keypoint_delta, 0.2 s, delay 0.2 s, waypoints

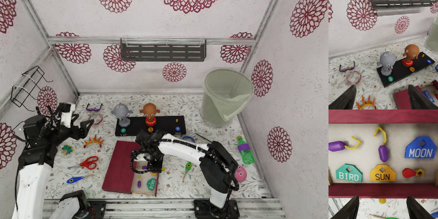R -39 805 317, -8 100 0, 11 1 99, 70. L -345 582 428, 37 34 87, 92 -1 -39, 77. Camera 887, 1 77 64, 100 -1 0

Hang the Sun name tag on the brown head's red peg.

R498502499509502504510501495 L500501500504501497497499502
